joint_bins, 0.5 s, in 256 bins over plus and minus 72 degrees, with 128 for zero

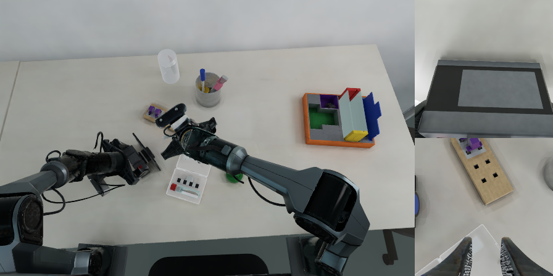R joints 55 111 -83 -23 43 35, 321 48 146, 48 20 -85, 53 -84 10, 26. L joints 8 99 -33 -70 29 -63, 287 212 47, 30 -44 -85, 82 58 -1, 92. Camera 10 -5 860, 39 -1 -92, -5 -100 -1

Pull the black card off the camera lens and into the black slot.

137 135 116 132 133 131 67 128 128 128 128 128 128 133
